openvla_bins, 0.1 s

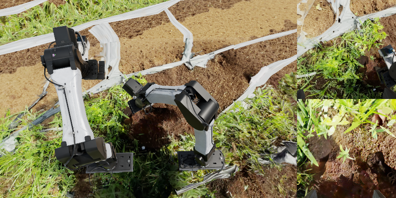R -49 35 960, -15 22 96, 89 -39 23, 67. L -225 -100 702, -1 0 100, 100 -2 1, 95. Camera 1237, 1 -49 -87

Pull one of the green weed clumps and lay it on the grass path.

126 129 135 121 131 127 179 128 128 128 128 128 128 255
